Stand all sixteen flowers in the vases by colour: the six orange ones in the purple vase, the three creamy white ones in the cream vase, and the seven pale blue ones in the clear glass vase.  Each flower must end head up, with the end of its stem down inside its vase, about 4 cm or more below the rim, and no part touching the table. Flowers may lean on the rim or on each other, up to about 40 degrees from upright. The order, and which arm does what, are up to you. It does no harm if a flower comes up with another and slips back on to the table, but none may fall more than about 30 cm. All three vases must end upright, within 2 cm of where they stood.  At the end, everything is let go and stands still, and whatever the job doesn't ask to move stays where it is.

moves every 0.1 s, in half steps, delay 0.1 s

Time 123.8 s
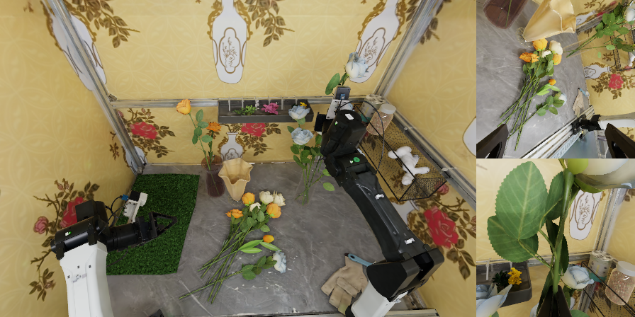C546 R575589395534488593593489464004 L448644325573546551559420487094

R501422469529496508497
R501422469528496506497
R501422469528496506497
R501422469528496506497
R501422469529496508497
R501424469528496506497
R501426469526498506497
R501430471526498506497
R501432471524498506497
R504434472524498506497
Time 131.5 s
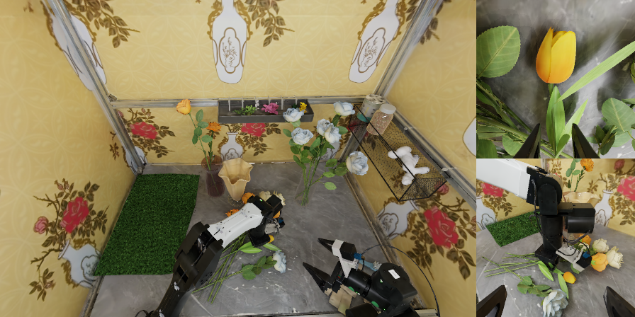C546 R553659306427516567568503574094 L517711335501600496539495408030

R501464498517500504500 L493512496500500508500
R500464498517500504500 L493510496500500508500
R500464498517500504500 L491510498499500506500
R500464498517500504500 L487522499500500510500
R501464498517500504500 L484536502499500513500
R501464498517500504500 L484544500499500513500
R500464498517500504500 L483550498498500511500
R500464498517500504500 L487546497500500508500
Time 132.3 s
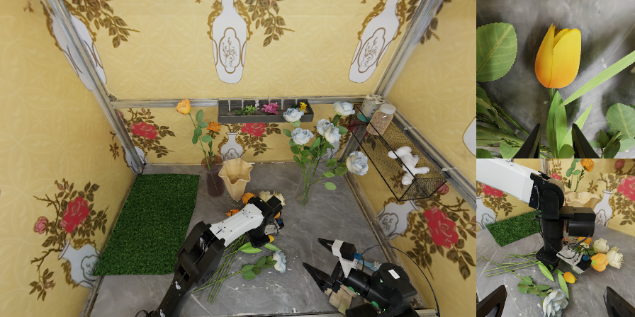C546 R553659306427516567568503574094 L517715335499600495539496408030

R500464498517500504500 L490542500501500506500
R501464498517500504500 L493532504503500505500
R501464498517500504500 L492524502503500505500
R500464498517500504500 L492516502501500506470
R500464498517500504500 L492512502501500506470
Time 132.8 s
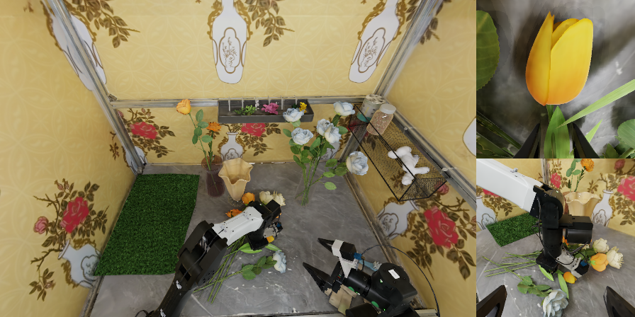C546 R553659306427516567568503574094 L516719335499600495539496408021

R500464498517500504500 L492512500501500506489
R501464498517500504500 L492512500501500506500
R501464498517500504500 L492512500499500506500
R500464498517500504500 L489512498499500506500
R500464498517500504500 L496484501502500500497
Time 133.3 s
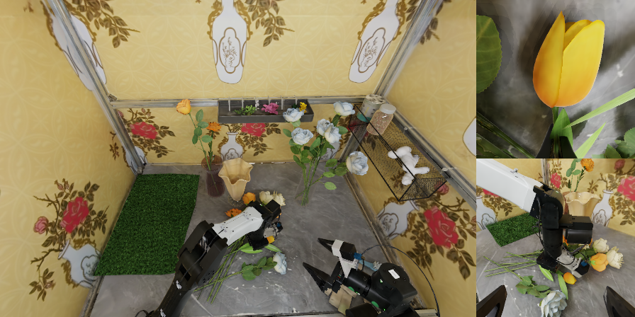C546 R553659306427516567568503574094 L516719335499600495539496408004

R500464498517500504500 L500456502504500493497
R501464498517500504500 L506420507508500484497
R501464498517500504500 L511384510512500474497
R500464498517500504500 L507356513517498469497
R500464498517500504500 L501348514517496469497
R500464498517500504500 L486344518522492470497
R501464498517500504500 L470340522526488473497
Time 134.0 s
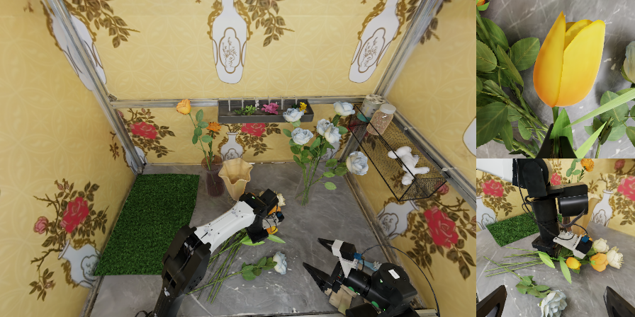C546 R553659306427516567568503574094 L518700338514599504539498408004

R501464498517500504500 L456330523531484474497
R500464498517500504500 L451320526535480473497
R500464498517500504500 L447318529535478473497
R500464498517500504500 L445320530535476473497
R501464498517500504500 L441324529535476475497
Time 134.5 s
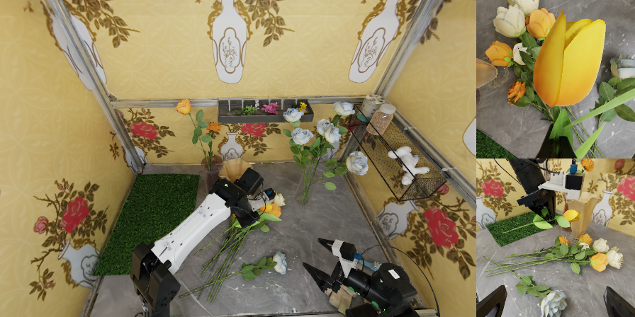C546 R553659306427516567568503574094 L510668344530592524548507412004

R501464498517500504500 L439328527535476475497
R500464498517500504500 L433330531535476475497
R500464498517500504500 L430330533535474473497
R500464498517500504500 L425334539541470467497
R501464498517500504500 L424338541550468461497
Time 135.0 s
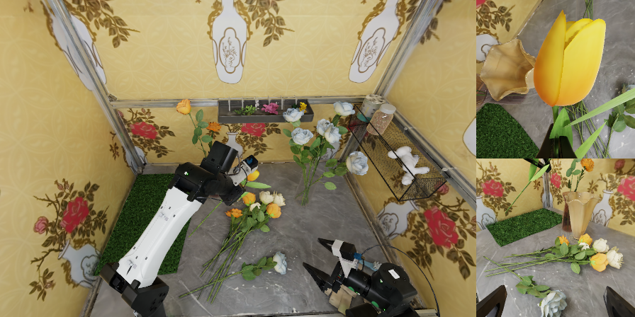C546 R553659306427516567568503574094 L499635353540578549562516423004

R501464498517500504500 L423346549559466453497
R500464498517500504500 L425334563571464446497
R500464498517500504500 L426324578580464440497
R500464498517500504500 L428314587586466438497
R501464498517500504500 L427308592590466437497
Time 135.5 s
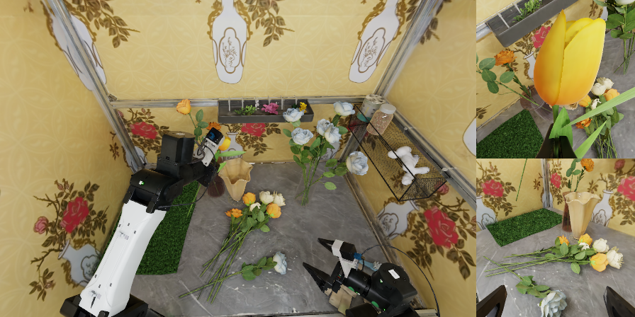C546 R553659306427516567568503574094 L481611364540547579582520446004

R501464498517500504500 L427304588594466436497
R500464498517500504500 L444324600581470443497
R500464498517500504500 L457342611568472451497
R500464498517500504500 L483388615547480464497
R501464498517500504500 L496434612527486475497
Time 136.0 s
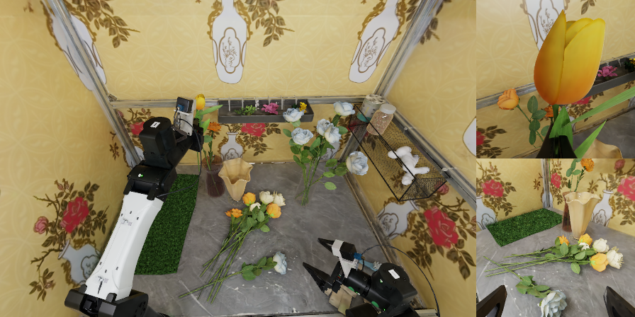C546 R553659306427516567568503574094 L470588385531501595594511469004

R501464498517500504500 L502460584514490482497
R500464498517500504500 L499464562509492487497
R500464498517500504500 L492470529508492490497
R500464498517500504500 L489474507506494490497
R501464498517500504500 L489482497504494493497
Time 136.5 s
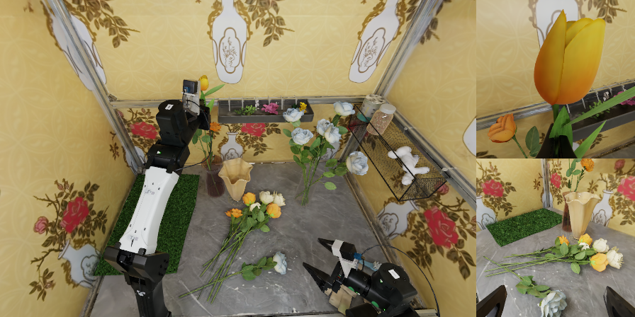C546 R553659306427516567568503574094 L472584402528494596596507473004

R501464498517500504500 L489482497504494493497
R500464498517500504500 L489480497504494493497
R500464498517500504500 L489478497506496492497
R500464498517500504500 L491478496507496494497
R501464498517500504500 L491476496507496494497
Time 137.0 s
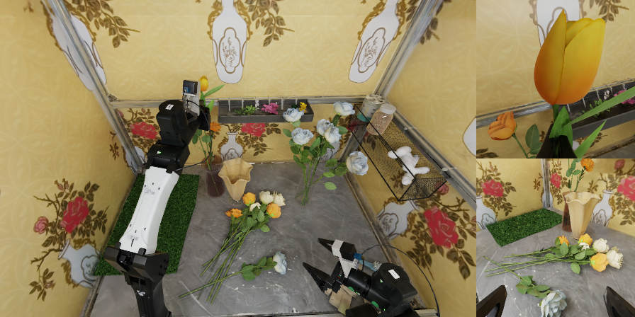C546 R553659306427516567568503574094 L472585402527495596596506473004

R501464498517500504500 L491476496507496494497
R500464498517500504500 L491476496507496494497
R500464498517500504500 L491476496507496494497
R500464498517500504500 L491474496507496494497
R501464498517500504500 L491478496507496494497
R501464498517500504500 L492484500505496495497
R500464498517500504500 L492490502505496495497
R500464498517500504500 L492490502505496495497
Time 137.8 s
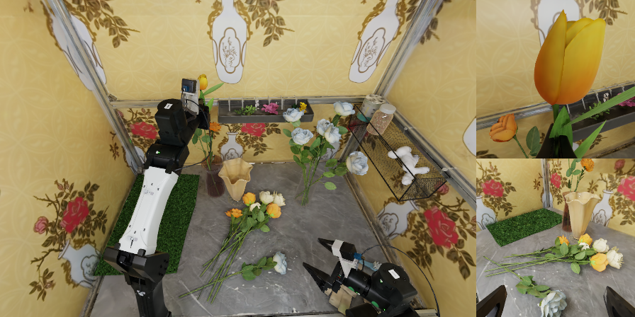C546 R553659306427516567568503574094 L472583401527493596596506473004

R500464498517500504500 L492490502505496495497
R501464498517500504500 L492490502505496495497
R501464498517500504500 L492490502505496495497
R501464498517500504500 L492490502503496497497
R500464498517500504500 L494492499
R500464498517500504500 L496492499
R500464498517500504500 L498492499
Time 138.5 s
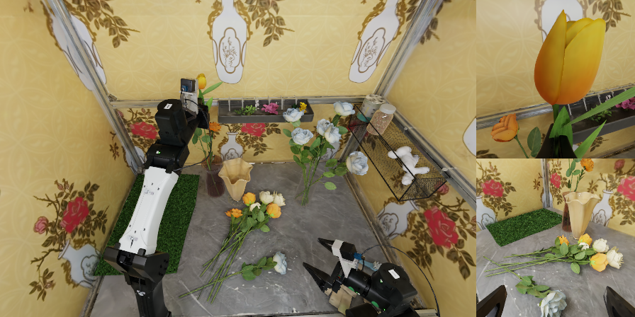C546 R553659306427516567568503573094 L471583402525492596597505475004

R501464498517500504500 L498492499
R501464498517500504500 L500492498
R500464498517500504500 L501520506500500498497
R500466498517500504500 L505546513498500499497
R500466498517500504500 L510584522494500499497
R500466498517500504500 L513590520496502499497
R500466498517500504500 L513568509500502500497
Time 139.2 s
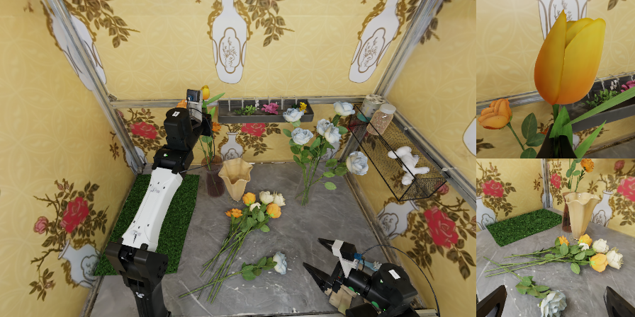C546 R553659306427516567568502574094 L472598407525501597597504475004

R500466498515500504500 L513544501506502501497
R500468498515500504500 L511528495508502500497
R500466498515500504500 L511530495509502502497
R501466498515500504500 L512546497507502502497
R501466498515500504500 L512560497505502505497
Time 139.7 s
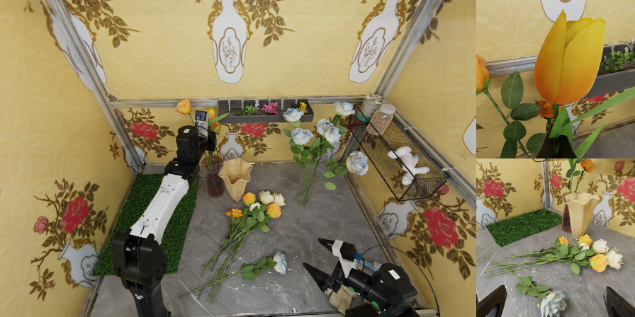C546 R553659305427516567568502574094 L473621412524509597597503475004

R500468498515500504500 L510572500503502505497
R500468498515500503500 L511576502502502508497
R501466498515500503500 L511574503504502507497
R501466498515500504500 L512578507502502508497
R500466498515500504500 L513574511500502508497
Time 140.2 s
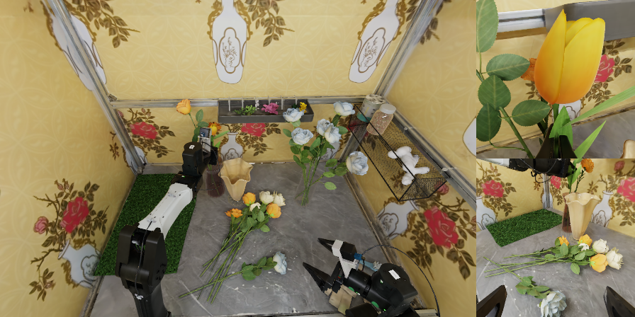C546 R553659305427516567568502574094 L473640412524514596597504475004

R500468498515500503500 L513572513498502509497
R501468498515500503500 L512546507500502508521
R501466498515500504500 L511522503501504506521
R500466498515500504500 L511506502503504505515
R500468498515500503500 L512504499503504505500
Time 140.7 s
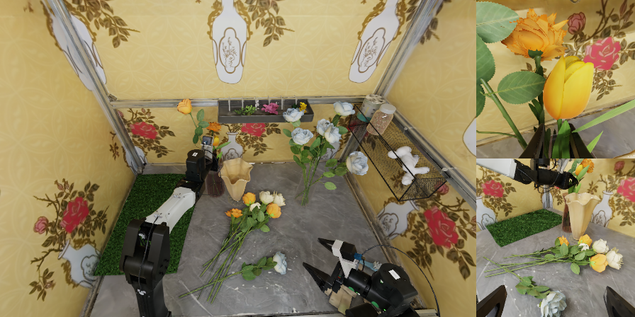C546 R553659305427516567568502574094 L473650414524516596597505475024

R501468498515500503500 L514508499501504506500
R501466498515500504500 L512510499
R500466498515500504500 L505506470
R500468498515500503500 L498500441
R501468498515500503500 L493488401
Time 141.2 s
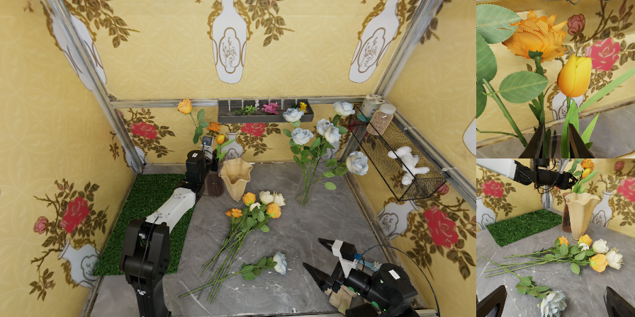C546 R553659305427516567568502574094 L473652413524517596597506475024

R501466498515500504500 L488448375509504502500
R500468498515500504500 L502444362499506504500
R500468498515500503500 L518464360488510509500
R500468498515500503500 L547522361455518519500
R501466498515500504500 L563584359425524529500
